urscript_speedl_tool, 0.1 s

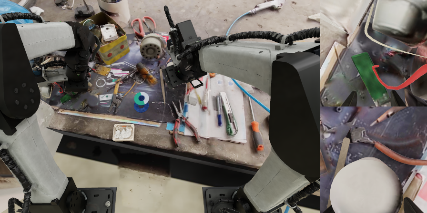R 62 518 344, -13 93 35, 92 -2 38, 71. L -315 532 300, -47 87 -15, -31 0 95, 40. Camera 558, 0 91 41, 100 0 0

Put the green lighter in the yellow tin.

speedl(in_tool([0.066, 0.011, -0.226, 0.14, 0.72, -0.20]), a=5) # right
rq_move(62) # right
speedl(in_tool([0.000, 0.000, 0.000, 0.00, 0.00, 0.00]), a=5) # left
rq_move(147) # left
